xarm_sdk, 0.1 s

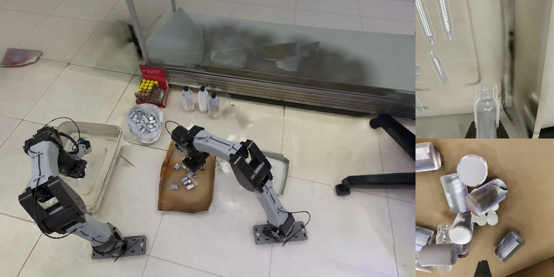R 292 -6 49, -2 1 -100, 69 -72 -2, 0. L 259 450 140, -1 1 -100, -32 -95 0, 16. Camera -143 -40 989, 52 -2 -85, -8 -100 -2
right.set_servo_cartesian([292.5, -6.0, 49.5, -178.8, 0.2, 43.8])
right.set_gripper_position(0)
left.set_servo_cartesian([258.7, 450.4, 140.3, -179.7, 0.5, -18.4])
left.set_gripper_position(146)

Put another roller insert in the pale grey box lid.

right.set_servo_cartesian([296.4, -3.6, 42.5, -179.7, -0.1, 44.6])
left.set_servo_cartesian([262.9, 472.1, 124.3, -180.1, 1.4, -15.9])
left.set_gripper_position(83)
